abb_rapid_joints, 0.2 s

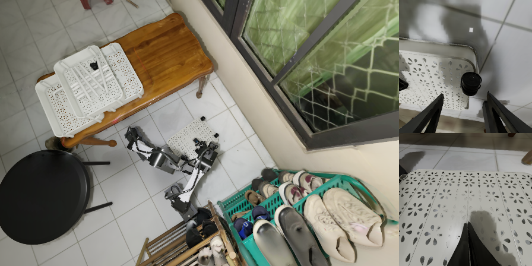R joints 22 170 78 23 -51 -61, 316 43 72, -9 81 -58, 100 8 -4, 0. L joints -63 143 55 -9 -5 22, 145 -8 117, 5 14 -99, -99 -9 -6, 72. Camera 236 -124 1402, 12 16 -98, 79 -62 0
T_ROB_R: MoveAbsJ [22.3,169.7,77.6,22.6,-51.4,-61.1], vmax, fine, tool0;
T_ROB_R: g_MoveTo 0.0;
T_ROB_L: MoveAbsJ [-62.7,142.7,55.4,-9.1,-5.3,22.0], vmax, fine, tool0;
T_ROB_L: g_MoveTo 72.1;

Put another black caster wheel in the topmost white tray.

T_ROB_R: MoveAbsJ [22.8,172.1,77.6,22.2,-46.4,-60.8], vmax, fine, tool0;
T_ROB_L: MoveAbsJ [-63.1,145.5,57.1,-7.8,-4.9,23.3], vmax, fine, tool0;
T_ROB_L: g_MoveTo 73.0;
